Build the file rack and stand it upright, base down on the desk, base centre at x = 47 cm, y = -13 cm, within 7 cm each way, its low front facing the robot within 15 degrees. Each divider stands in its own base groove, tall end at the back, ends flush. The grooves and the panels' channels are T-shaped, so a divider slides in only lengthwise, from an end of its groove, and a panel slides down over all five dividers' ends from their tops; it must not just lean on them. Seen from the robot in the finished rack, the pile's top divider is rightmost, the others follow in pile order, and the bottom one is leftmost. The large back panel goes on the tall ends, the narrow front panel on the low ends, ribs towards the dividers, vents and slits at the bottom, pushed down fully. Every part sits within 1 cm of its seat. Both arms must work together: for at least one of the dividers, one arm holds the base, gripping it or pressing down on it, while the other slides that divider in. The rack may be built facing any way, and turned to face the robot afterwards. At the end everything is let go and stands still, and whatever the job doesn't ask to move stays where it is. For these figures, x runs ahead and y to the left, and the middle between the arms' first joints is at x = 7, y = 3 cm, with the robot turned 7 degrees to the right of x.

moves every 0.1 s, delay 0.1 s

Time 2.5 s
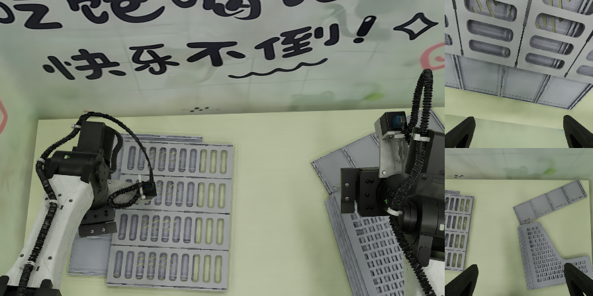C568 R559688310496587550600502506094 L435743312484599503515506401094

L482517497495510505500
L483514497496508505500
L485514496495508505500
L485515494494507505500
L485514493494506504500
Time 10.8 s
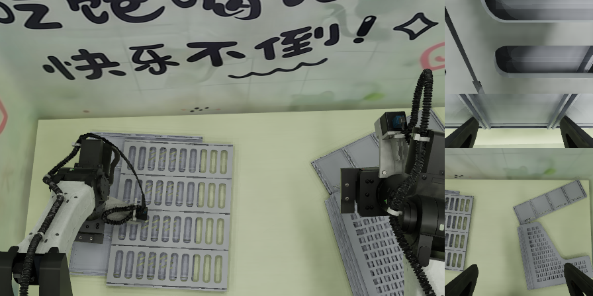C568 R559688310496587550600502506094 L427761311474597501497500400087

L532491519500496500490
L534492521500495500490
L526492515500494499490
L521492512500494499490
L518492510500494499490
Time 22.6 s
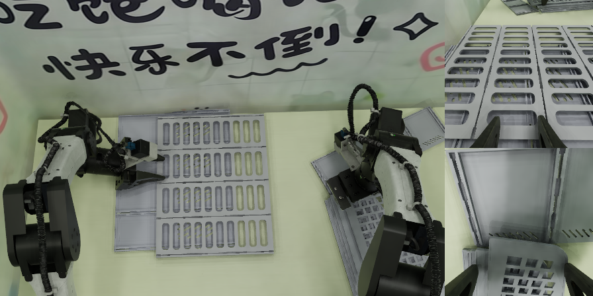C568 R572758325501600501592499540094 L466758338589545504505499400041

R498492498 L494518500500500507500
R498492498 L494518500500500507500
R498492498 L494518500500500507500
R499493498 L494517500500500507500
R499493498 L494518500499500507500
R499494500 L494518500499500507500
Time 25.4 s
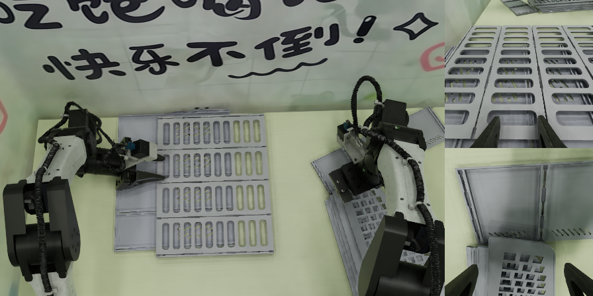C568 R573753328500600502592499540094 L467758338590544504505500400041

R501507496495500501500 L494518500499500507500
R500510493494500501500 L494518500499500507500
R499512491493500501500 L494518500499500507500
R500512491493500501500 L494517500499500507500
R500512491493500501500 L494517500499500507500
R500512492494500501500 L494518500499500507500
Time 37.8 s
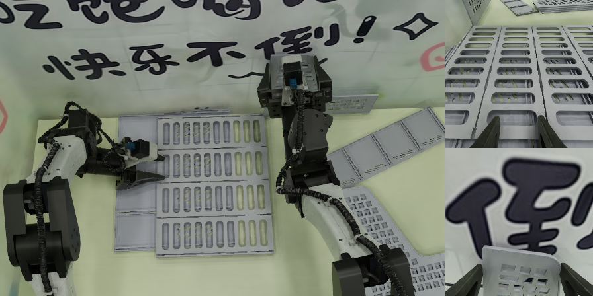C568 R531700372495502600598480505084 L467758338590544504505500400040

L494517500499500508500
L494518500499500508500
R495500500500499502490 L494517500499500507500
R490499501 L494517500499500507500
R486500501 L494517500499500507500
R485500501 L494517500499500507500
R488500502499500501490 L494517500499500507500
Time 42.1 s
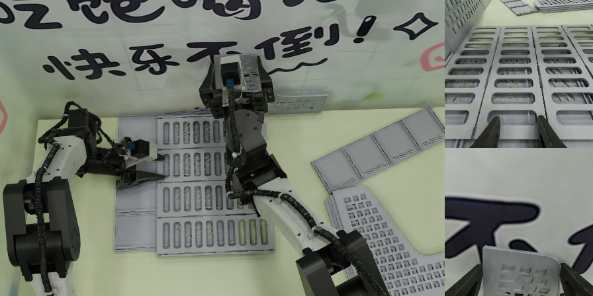C568 R505700372494501600598483506084 L467758338590544505505500400040

L494516499499500507500
L494517499499500507500
L494516499499500507500
L494517499499500507500
L494516499498500507500
L494516499498500507500
R490499500 L494516499498500507500
R480499500 L494516499498500507500
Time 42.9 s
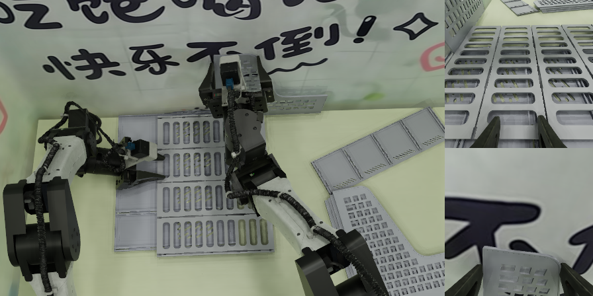C568 R505700372494501600598483506084 L467758338590544505505501400040

R471499499 L494516499498500507500
R469499498 L494516499498500507500
R471499498 L494516499498500507500
R473499498 L494516499498500507500
R473499498 L494516499498500507500
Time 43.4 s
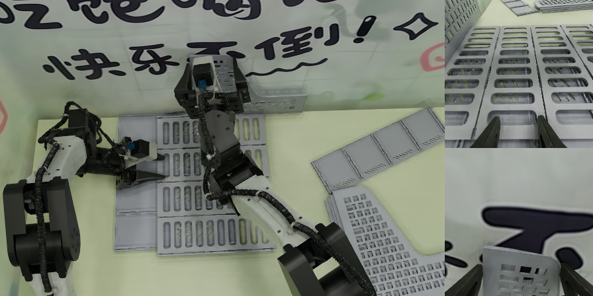C568 R492700372493500600598483507084 L467758338590544505505501400040

R472499498 L494516499498500507500
R472498498 L494516499498500507500
R473498499 L494516499498500507500
R475498499 L494516499498500507500
R479499499 L494516499498500507500
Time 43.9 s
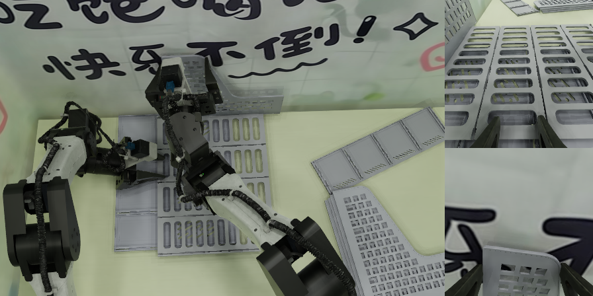C568 R480700371493500600598483506084 L467758338590544505505501400040

R483499499 L494516499498500507500
R490499499 L494516498498500507500
R492499499 L494516499498500507500
R493499499 L494516498498500507500
R492499499 L494516499498500507500
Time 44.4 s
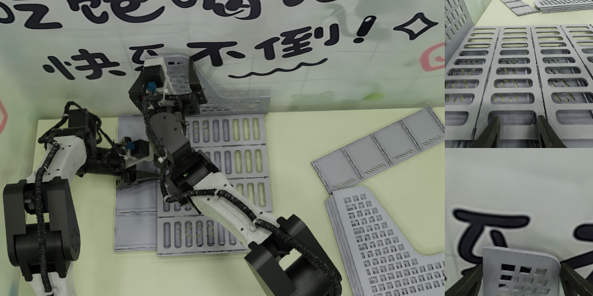C568 R473700371494500600598482506084 L467758338590544505505501400040

R490498498 L494516499498500507500
R491498499 L494516498498500507500
R491498499 L494516498498500507500
R493499499 L494516499498500507500
R496498499 L494516499498500507500
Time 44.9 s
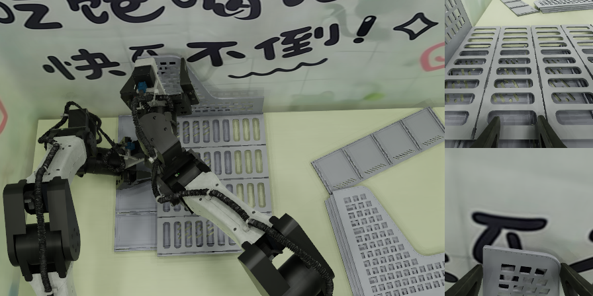C568 R470700371494500600598482506084 L467758338590544505505501400040

R498498499 L494516498498500507500
L494517498498500507500
L494517498498500507500
L494516498498500507500
L494516498498500507500
L494516498498500507500
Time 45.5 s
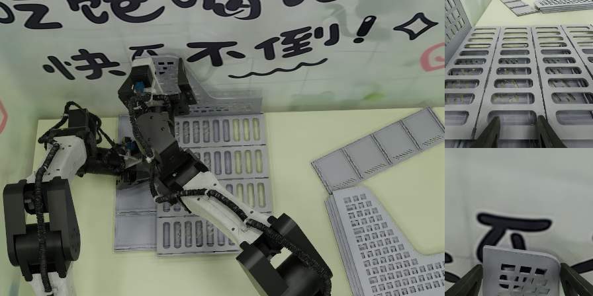C568 R469700371494500600598482506084 L467758338590544505505501400040

L494517498498500507500
L494517498498500507500
L494516498498500507500
L494516498498500507500
L494517498498500507500
L494517499498500507500
L494516498498500507500
R500499499500499500514 L494516498498500507500
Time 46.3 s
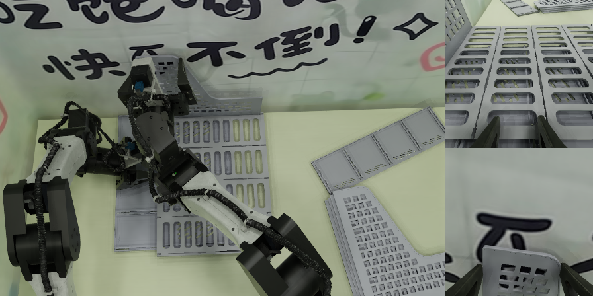C568 R469700371495501600598482505084 L467758338590544505505501400040

R500499499500500500511 L494516498498500507500
R501499496500500500509 L494516499498500507500
R502499494 L494516498498500507500
R504498489 L494516498498500507500
R506498484 L494516499498500507500
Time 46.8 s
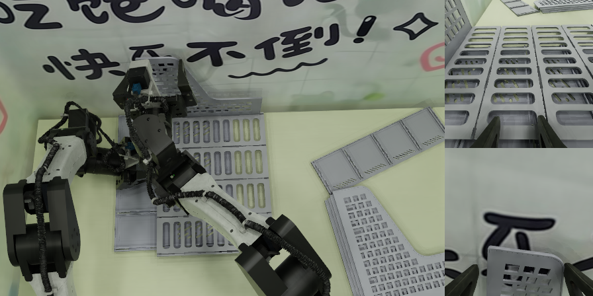C568 R468700370495501600598482505093 L467758338590544505505501400040

R516499478496500499500 L494517498498500507500
R525498474494499500500 L494516498498500507500
R538498474491499500500 L494516498498500507500
R544500476488499501500 L494517498498500507500
R544507479487498500500 L494516498498500507500
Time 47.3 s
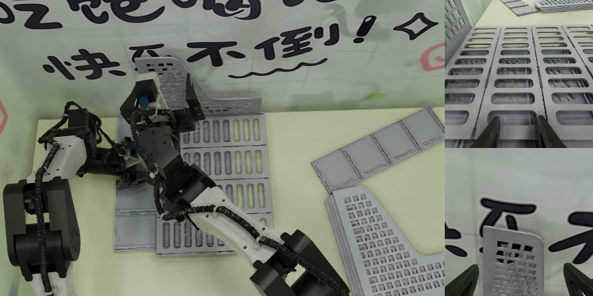C568 R473699361494507600598481507093 L467758338590544505505501400040

R546515482484498499500 L494516499498500507500
R549522483482498498500 L494516499498500507500
R549524482481497497500 L494516498498500507500
R537522485484497498500 L494516498498500507500
R537522483484497498500 L494516499498500507500
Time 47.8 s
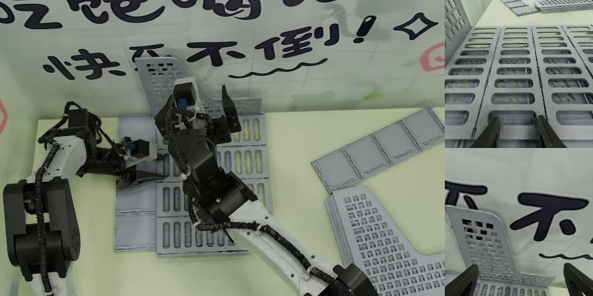C568 R489699355495522597598481510093 L467758338590544505505501400040

R538524481483496498500 L494516498498500507500
R545527478481497498500 L494516498498500507500
R538521482485498499500 L494516498498500507500
R536521480485497499500 L494516498498500507500
R537525478483496499500 L494516499498500507500
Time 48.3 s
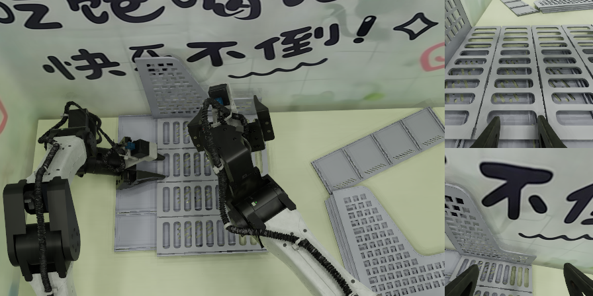C568 R503701350494536593597480514093 L467758338590544505505501400040

R544527475481496499500 L494517498498500507500
R536522479484497499500 L494516498498500507500
R534522477484496499500 L494516498498500507500
R534525476482495498500 L494517498498500507500
R542525474481496498500 L494516498498500507500
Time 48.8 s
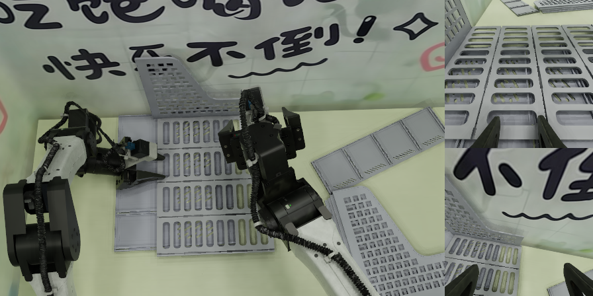C568 R516704345493550586597482518093 L467758338590544505505501400040

R534521477484496498500 L494516499498500507500
R532519475485495498500 L494516498498500507500
R532518474484494498500 L494516498498500507500
R539517473483494498500 L494516498498500507500
R531512477486495499500 L494517498498500507500
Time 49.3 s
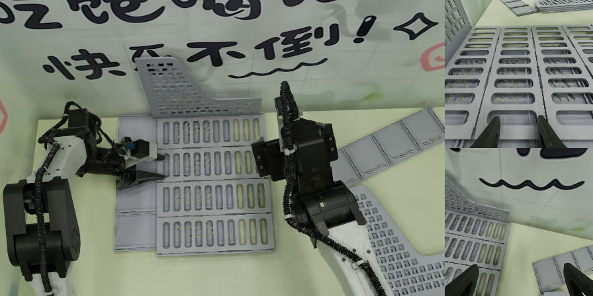C568 R531710339496566575596483521093 L467758338590544505505501400040

R528509477486494500500 L494516498498500507500
R528509477486493500500 L494517498498500507500
R534510476485494500500 L494516499498500507500
R534518475482493500500 L494516499498500507500
R531525475478492500500 L494516498498500507500
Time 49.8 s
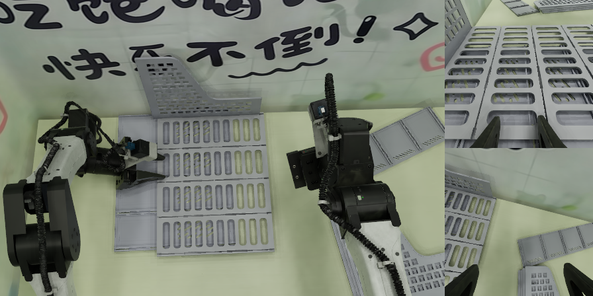C568 R547713333497578563596484523093 L467758338590544505505501400040

R521526479480492500500 L494516498498500507500
R518536481477493500500 L494516498498500507500
R517541480476493501500 L494516498498500507500
R513533483480494502500 L494516498498500507500
R516535482479495501500 L494516499498500507500
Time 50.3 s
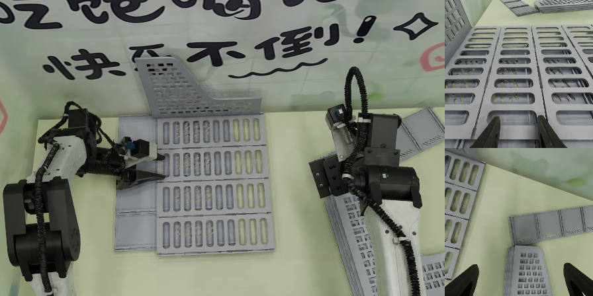C568 R557721328498590544594487531093 L467758338590544505505501400040

R517535481478495501500 L494516499498500507500
R514529484481496502500 L494516499498500507500
R518534482479497501500 L494516498498500507500
R520536479477496501500 L494516499498500507500
R517530481480497501500 L494516499498500507500
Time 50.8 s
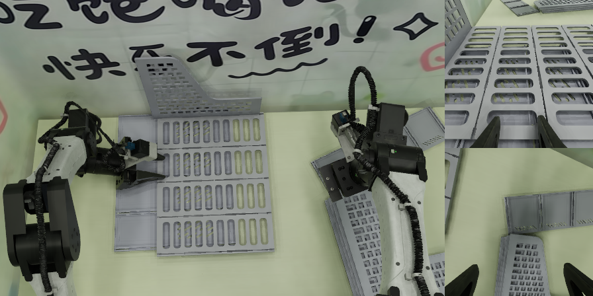C568 R563732327499597525593492536093 L467758338590544505505501400040

R517534479480498500500 L494516498498500507500
R516534478481498500500 L494516498498500507500
R513528481484498501500 L494516498498500507500
R511529482487499501500 L494517498498500507500
R508526483490499501500 L494516498498500507500
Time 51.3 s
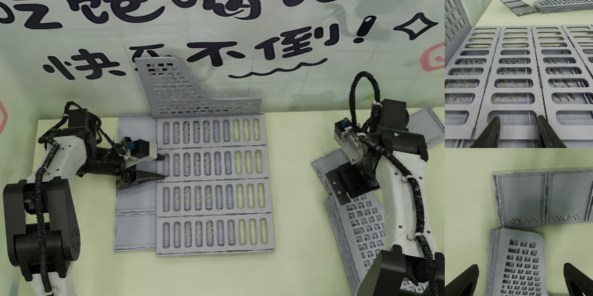C568 R568742325500600508592497539093 L467758338590544505505501400040

R506527484491499502500 L494516498498500507500
R505527484491500502500 L494517498498500507500
R504529483491500502500 L494517498498500507500
R503527484493500502500 L494516498498500507500
R503526485494500502500 L494516498498500507500
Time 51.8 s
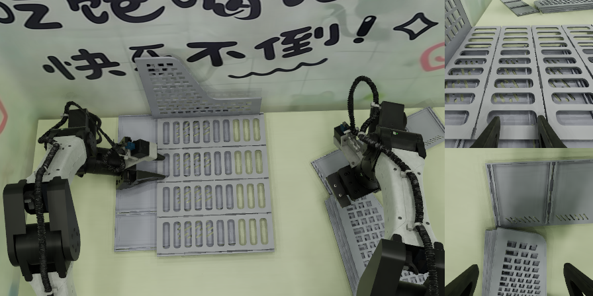C568 R569746324501600504591497540093 L467758338590544505505501400040

R503526485494501503500 L494516498498500507500
R503526486494501503500 L494516499498500507500
R502526485493501503500 L494516498498500507500
R502526485493501503500 L494516498498500507500
R502523484494501503500 L494517498498500507500
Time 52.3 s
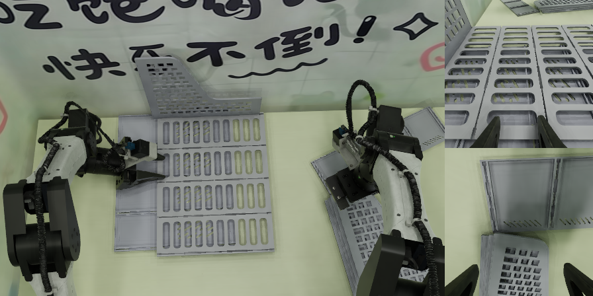C568 R569750324501600504591497540093 L467758338590544505505501400040

R502520484494500503500 L494517498498500507500
R502517484494500503500 L494516499498500507500
R502515484494501503500 L494517498498500507500
R502515484494501503500 L494516498498500507500
R502515484493501503500 L494516498498500507500
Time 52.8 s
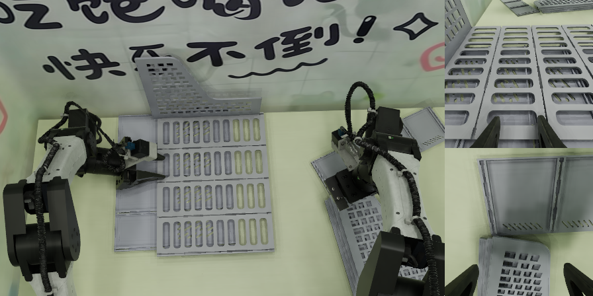C568 R569752324501600504591497541093 L467758338590544505505501400040

R501513486494500503500 L494516498498500507500
R499509491496500502500 L494517498498500507500
R498504493 L494516498498500507500
R498501497 L494516498498500507500
L494516498498500507500
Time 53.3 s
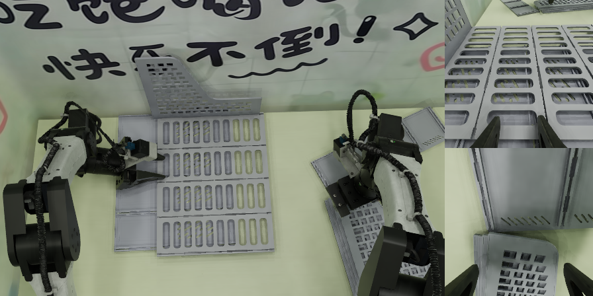C568 R571756321500600499592500540093 L467758338590544505505501400040

L494516498498500507500
L494516498498500507500
L494516498498500507500
L494516498498500507500
L494516498498500507500
L494517498498500507500
L494516498498500507500
L494516498498500507500
R499500503500502500500 L494516498498500507500
R498501506 L494516499498500507500
R498502507500503500500 L494516499498500507500
R499504507500503500500 L494516499498500507500
R500505508501503500500 L494516498498500507500
R500505508 L494516499498500507500
R499506509 L494516498498500507500
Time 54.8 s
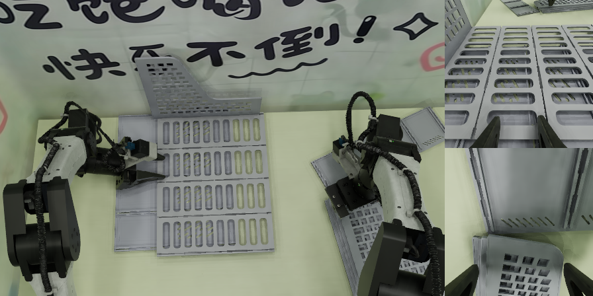C568 R570757320499600497592502539093 L467758338590544505505501400040

R499505509502502499500 L494516498498500507500
R499504508 L494516498498500507500
R500503507 L494517498498500507500
R501502507502502499500 L494516498498500507500
R500502507502502499500 L494516498498500507500
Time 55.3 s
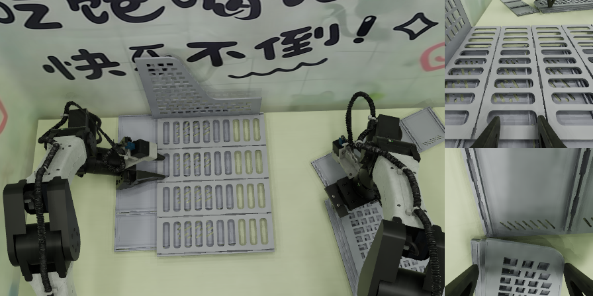C568 R570758320499600497592502539093 L467758338590544505505501400040

R500502507 L494516498498500507500
R500502506 L494516499498500507500
R501501505 L494516498498500507500
R500500504 L494516498498500507500
R500499502 L494516498498500507500
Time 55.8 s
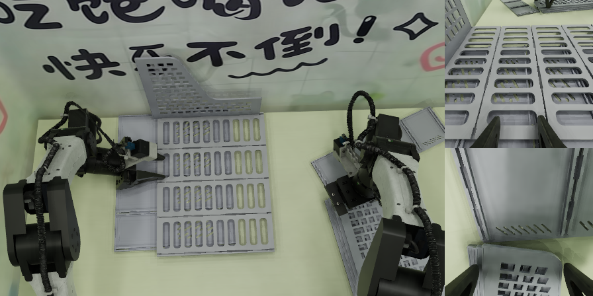C568 R571759322500600498593501537093 L467758338590544505505501400040

R500499502 L494516498498500507500
R500499502 L494516498498500507500
L494517498498500507500
R500499502 L494516498498500507500
L494516498498500507500
L494517498498500507500
L494516498498500507500
R501499501 L494516498498500507500
R501499501 L494516499498500507500
L494516498498500507500
L494516498498500507500
L494516498498500507500
L494517498498500507500
R500499501500500500477 L494516498498500507500
R500499500500500500477 L494516498498500507500
R500499500500500501486 L494516498498500507500
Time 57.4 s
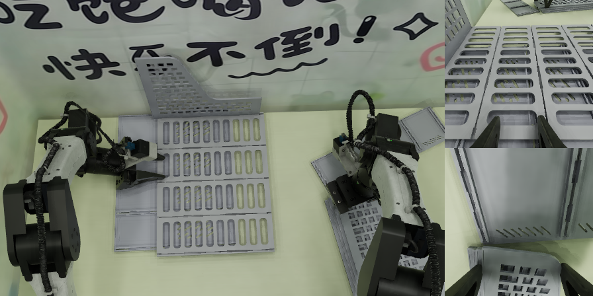C568 R570759322500600499593501537084 L467758338590544505505501400040

R500500499500500501487 L494516498498500507500
R500500499500500500487 L494516498498500507500
L494516498498500507500
L494517498498500507500
L494516498498500507500
L494516498498500507500
L494516498498500507500
L494516498498500507500
L494516498498500507500
L494516498498500507500
R500495501502500500490 L494516498498500507500
R501490502503500499490 L494516498498500507500
R501483504505500499490 L494516499498500507500
R501477505508500498490 L494516498498500507500
R501468506510500498490 L494516499498500507500
R502462507511500497490 L494516498498500507500
R501457505510500499490 L494516498498500507500
R500455504509500500490 L494516498498500507500
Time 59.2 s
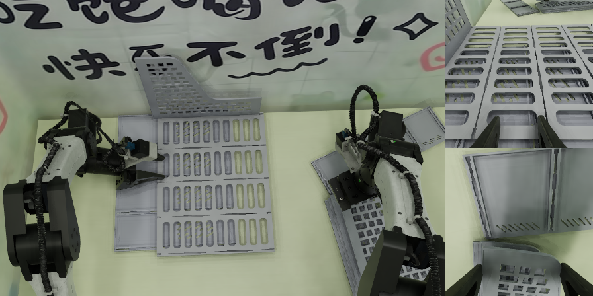C568 R571753324501600506593496537084 L467758338590544505505501400040

R498449503510500503490 L494516499498500507500
R494444500512500506490 L494516498498500507500
R489440499515499508490 L494516498498500507500
R488439500517500509490 L494516498498500507500
R486438503519500509490 L494516498498500507500
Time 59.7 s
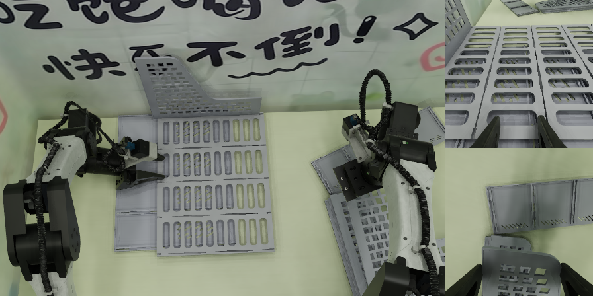C568 R569737328498598521593494536084 L467758338590544505505501400040

R483439507521501508490 L494516498498500507500
R479440510522502507490 L494516498498500507500
R476440513523503507490 L494516499498500507500
R474440517525504506490 L494516498498500507500
R471438523527503506490 L494516498498500507500
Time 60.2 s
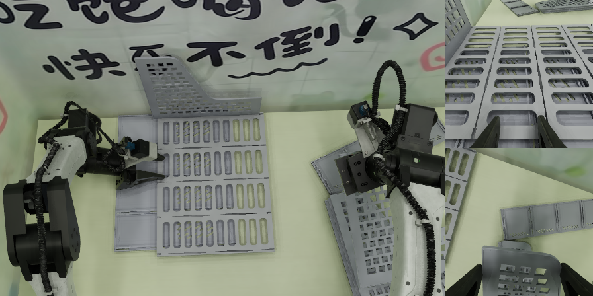C568 R564720329493591541594493533084 L467758338590544505505501400040

R471438527529504505490 L494516498498500507500
R471439529530504505490 L494516498498500507500
R472440531531505505490 L494516498498500507500
R474442530532506504490 L494516498498500507500
R476447529532507503490 L494517498498500507500
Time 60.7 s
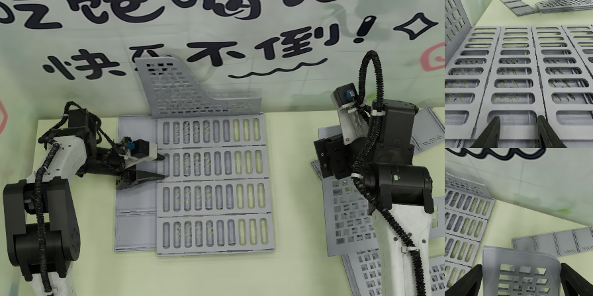C568 R551704337488577563595490529084 L467758338590544505505501400040

R477452528531508503490 L494516498498500507500
R479455527531508503490 L494516498498500507500
R481455527532508503490 L494516498498500507500
R484455525534508503490 L494516498498500507500
R485454524535507503490 L494516498498500507500
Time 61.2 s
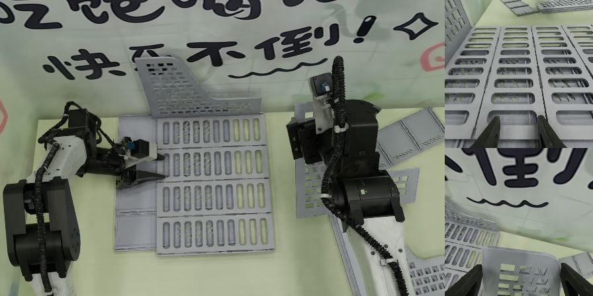C568 R540697345490558581596485523084 L467758338590544505505501400040

R487454522536507504490 L494517498498500507500
R489453520537506504490 L494516498498500507500
R492453516538506505490 L494516498498500507500
R494453513538505505490 L494516498498500507500
R497455509536504505490 L494516498498500507500
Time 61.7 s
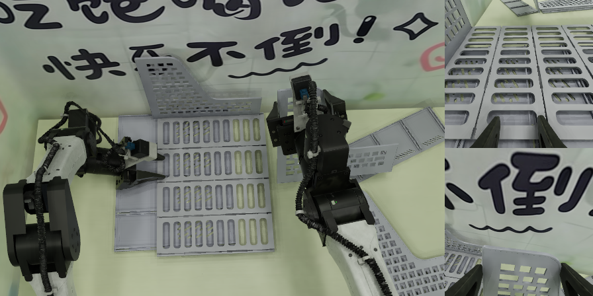C568 R533697351492535593597480515084 L467758338590544505505501400040

R498457506533503504490 L494516498498500507500
R499464504528503504490 L494516498498500507500
R500472503523502503490 L494517498498500507500
R500482502517502502490 L494516498498500507500
R501490501514502501490 L494516498498500507500
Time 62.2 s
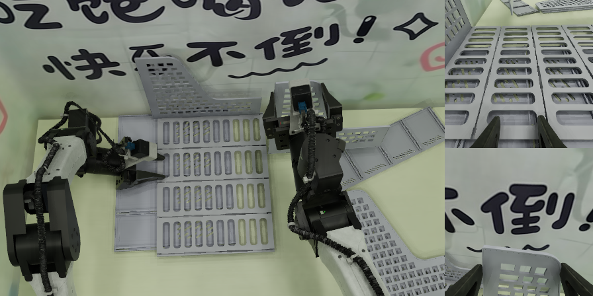C568 R532693354493513599598482509084 L467758338590544505505501400040

R501490500512501501490 L494516498498500507500
R500491499511501500490 L494516499498500507500
R500490499510501500490 L494516498498500507500
R500490499510501500490 L494516498498500507500
R500492499509501500490 L494516498498500507500
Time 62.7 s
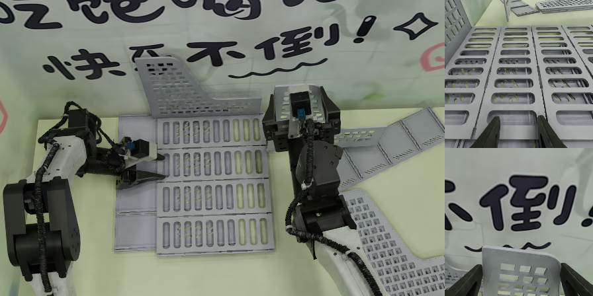C568 R532697354494509599598482508084 L467758338590544505505501400040

R500493499509501500490 L494516498498500507500
R500493499508501500490 L494516498498500507500
R500489499509501500490 L494516498498500507500
R500488499508501500490 L494517498498500507500
R500488498507501500490 L494516498498500507500
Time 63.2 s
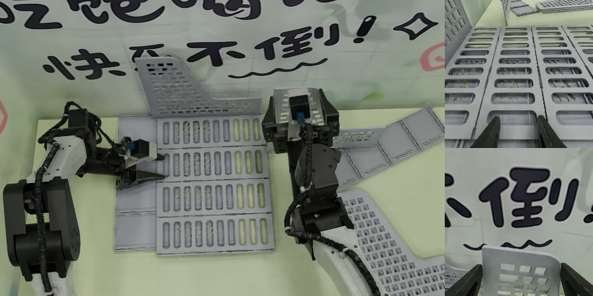C568 R532699354494508599598482507084 L467758338590544505505501400040

R500488498507501500490 L494516498498500507500
R500488498507501500490 L494516498498500507500
R500488498507501500490 L494516498498500507500
R500488499506500500490 L494516498498500507500
R500489499506500500490 L494516498498500507500
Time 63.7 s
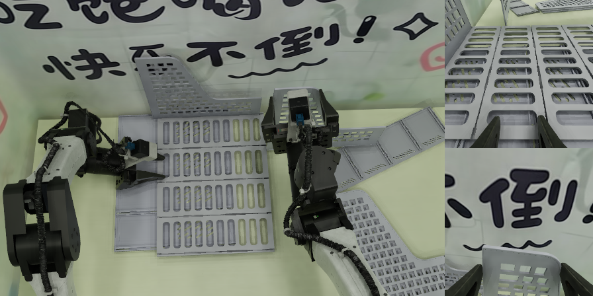C568 R532699354494506600598481507084 L467758338590544505505501400040

R500490500505500500490 L494517498498500507500
R500494500503500500490 L494516498498500507500
R500497500 L494516498498500507500
L494516498498500507500
L494516498498500507500
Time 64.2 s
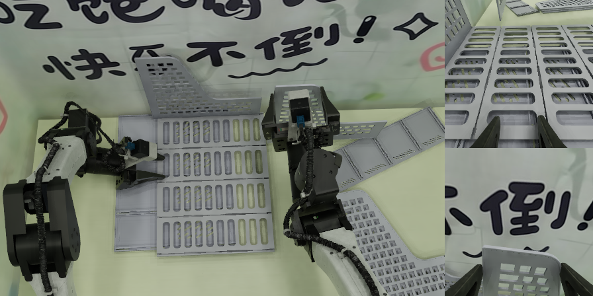C568 R532696354495501600598481506084 L467758338590544505505501400040

L494516498498500507500
R499503500 L494516498498500507500
R499505500499500501490 L494516498498500507500
R498507500 L494516498498500507500
R498509500 L494516498498500507500
R499510499 L494516498498500507500
R500509499 L494516498498500507500
R500507499 L494516498498500507500
